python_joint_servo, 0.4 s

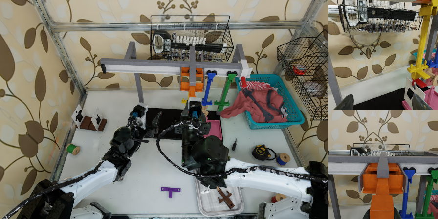R joints 69 85 62 51 72 -28, 279 -29 412, 99 -7 14, -7 -100 0, 22. L joints -29 72 30 43 -3 1, 357 110 281, 89 -45 4, -45 -89 -2, 68. Camera -115 49 881, 62 2 -78, 0 -100 -2
right.servo_j([1.205, 1.486, 1.085, 0.883, 1.249, -0.480])
right.gripper.move(0.022)
left.servo_j([-0.514, 1.251, 0.529, 0.758, -0.056, 0.020])
left.gripper.move(0.068)

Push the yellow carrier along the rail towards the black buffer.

right.gripper.move(0.017)
left.servo_j([-0.582, 1.669, 0.810, 1.007, 0.158, -0.013])
